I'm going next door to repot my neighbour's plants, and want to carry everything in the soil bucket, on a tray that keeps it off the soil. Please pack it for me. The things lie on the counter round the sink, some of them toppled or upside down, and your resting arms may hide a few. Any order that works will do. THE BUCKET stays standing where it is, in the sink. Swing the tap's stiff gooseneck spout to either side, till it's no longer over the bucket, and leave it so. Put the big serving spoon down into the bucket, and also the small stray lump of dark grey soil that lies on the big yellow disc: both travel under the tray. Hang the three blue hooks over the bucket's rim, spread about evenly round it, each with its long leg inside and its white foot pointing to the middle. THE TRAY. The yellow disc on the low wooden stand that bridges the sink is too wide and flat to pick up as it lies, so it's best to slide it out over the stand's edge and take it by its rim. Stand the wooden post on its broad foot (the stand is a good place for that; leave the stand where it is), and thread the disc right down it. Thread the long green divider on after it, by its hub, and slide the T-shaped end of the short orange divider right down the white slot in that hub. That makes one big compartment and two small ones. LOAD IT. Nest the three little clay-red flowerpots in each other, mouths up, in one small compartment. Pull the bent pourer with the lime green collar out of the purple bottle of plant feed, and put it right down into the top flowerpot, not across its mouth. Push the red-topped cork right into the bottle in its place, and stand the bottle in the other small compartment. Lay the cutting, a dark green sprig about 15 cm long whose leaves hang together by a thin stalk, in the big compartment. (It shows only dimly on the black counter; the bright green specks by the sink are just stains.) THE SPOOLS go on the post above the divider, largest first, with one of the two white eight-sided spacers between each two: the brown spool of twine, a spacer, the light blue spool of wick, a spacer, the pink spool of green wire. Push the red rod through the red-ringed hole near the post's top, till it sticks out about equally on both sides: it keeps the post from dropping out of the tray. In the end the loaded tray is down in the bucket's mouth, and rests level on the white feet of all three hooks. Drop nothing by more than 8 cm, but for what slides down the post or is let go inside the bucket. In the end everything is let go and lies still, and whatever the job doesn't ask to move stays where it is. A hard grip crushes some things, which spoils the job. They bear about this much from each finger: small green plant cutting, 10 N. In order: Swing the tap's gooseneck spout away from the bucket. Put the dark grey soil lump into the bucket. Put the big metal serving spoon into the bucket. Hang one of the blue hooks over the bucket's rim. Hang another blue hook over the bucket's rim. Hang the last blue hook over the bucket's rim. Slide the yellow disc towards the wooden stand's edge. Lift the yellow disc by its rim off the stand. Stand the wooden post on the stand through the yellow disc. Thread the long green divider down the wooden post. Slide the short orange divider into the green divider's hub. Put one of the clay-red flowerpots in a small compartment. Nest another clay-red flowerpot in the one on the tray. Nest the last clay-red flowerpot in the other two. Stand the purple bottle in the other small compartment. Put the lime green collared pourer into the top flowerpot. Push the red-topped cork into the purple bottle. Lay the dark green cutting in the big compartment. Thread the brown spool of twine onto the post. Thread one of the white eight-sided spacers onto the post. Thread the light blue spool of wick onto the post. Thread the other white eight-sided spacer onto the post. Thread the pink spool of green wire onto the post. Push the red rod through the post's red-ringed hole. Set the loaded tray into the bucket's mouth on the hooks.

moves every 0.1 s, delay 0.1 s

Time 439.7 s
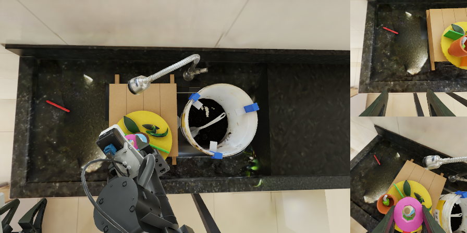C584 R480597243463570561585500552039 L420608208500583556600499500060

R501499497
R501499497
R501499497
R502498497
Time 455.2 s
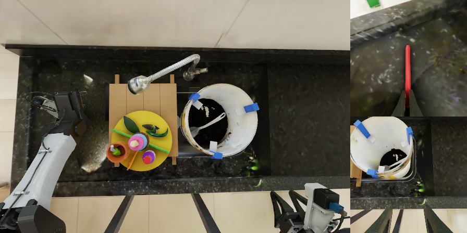C584 R578609210499582557600500502050 L400670271437572530542499591007

L500502497499500500494
L500502497
L500502497
L500502497
L501502497
L501501498
L500501498
L501501498
L501501498
L501501498
L501501498
L504476501501501500494
L508452504503502500494
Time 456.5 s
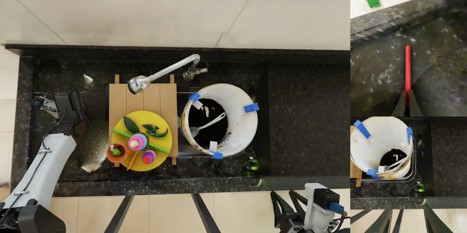C584 R578609210499582557600500502050 L400670270437572530542500591007

L518442502505509500494
L527436504509516501494
L532441499508522501494
L536451494505526501494
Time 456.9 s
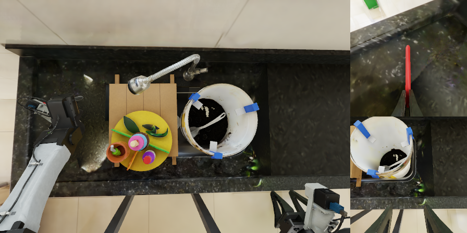C584 R578609210499582557600500502050 L404659265440571537551498586007

L537460490502528501494
L536463489501528501494
L536462490502529501494
L537460492503530501494
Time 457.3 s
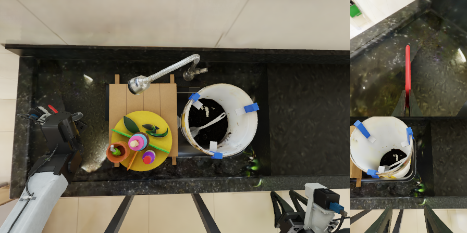C584 R578609210499582557600500502050 L412652257451572549571500571007

L538460492504530501494
L538461491504530501494
L539462490504530501494
L539462489504530501494
